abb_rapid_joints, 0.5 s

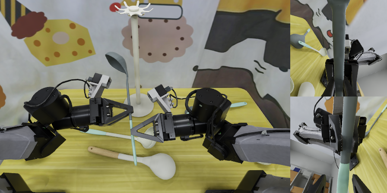R joints 40 70 20 45 -55 57, 138 -6 204, -9 99 -4, 47 0 -88, 45. L joints -37 75 20 61 46 -68, 192 17 223, 12 -99 5, -45 -1 89, 13. Camera -55 -26 552, 67 -1 -75, -1 -100 0
T_ROB_R: MoveAbsJ [40.1,69.9,19.9,44.7,-54.9,57.1], vmax, fine, tool0;
T_ROB_R: g_MoveTo 44.7;
T_ROB_L: MoveAbsJ [-37.4,75.0,19.6,61.5,46.0,-67.5], vmax, fine, tool0;
T_ROB_L: g_MoveTo 13.4;

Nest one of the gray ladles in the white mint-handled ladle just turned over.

T_ROB_R: MoveAbsJ [27.8,59.8,20.1,13.1,-62.7,34.1], vmax, fine, tool0;
T_ROB_R: g_MoveTo 44.4;
T_ROB_L: MoveAbsJ [-33.3,68.4,20.1,45.1,52.8,-55.2], vmax, fine, tool0;
T_ROB_L: g_MoveTo 0.0;
